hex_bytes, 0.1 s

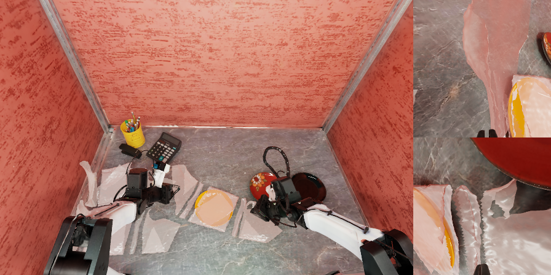R 191 819 335, -53 81 26, 73 59 -35, 0. L -104 790 413, 69 52 50, 72 -54 -43, 4. Camera 870, 1 76 65, 100 -2 0

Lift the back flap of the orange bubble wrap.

82C7B3823823802809FFF800800800800800800FFF
